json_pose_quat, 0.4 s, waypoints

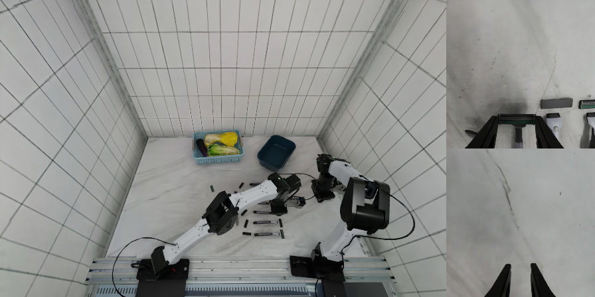R 280 -397 51, -13 -14 -98, -99 -4 14, 22. L 232 -196 31, -5 -23 -97, -100 4 4, 37. Camera -118 61 892, 65 0 -76, 0 -100 -1
{"right": {"position": [0.280, -0.397, 0.051], "rotation": [0.095, 0.722, -0.686, 0.000], "gripper": 0.022}, "left": {"position": [0.232, -0.196, 0.031], "rotation": [0.097, 0.690, -0.714, 0.066], "gripper": 0.037}}

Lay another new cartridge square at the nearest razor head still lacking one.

{"right": {"rotation": [0.096, 0.721, -0.686, -0.001]}, "left": {"position": [0.232, -0.205, 0.023], "rotation": [0.096, 0.689, -0.714, 0.079], "gripper": 0.000}}
